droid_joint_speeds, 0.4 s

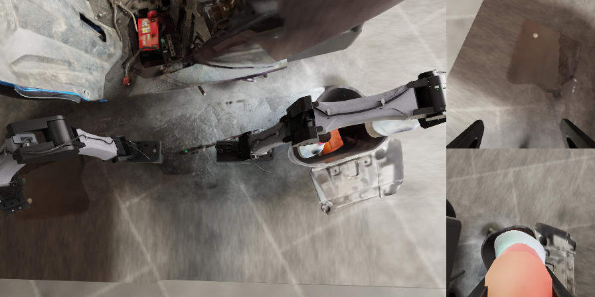R joints -82 115 132 -75 -8 -10, 88 -682 610, 21 -49 -84, -94 -35 -3, 45. L joints 115 92 67 -38 1 -1, -164 560 442, -19 40 -90, 91 42 0, 84. Camera -122 -204 1362, 13 7 -99, 1 -100 -7

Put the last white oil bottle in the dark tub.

[0.00, -0.01, -0.02, 0.01, 0.01, 0.00, 1.00, 0.00, 0.00, 0.00, 0.00, 0.00, 0.00, 0.07]
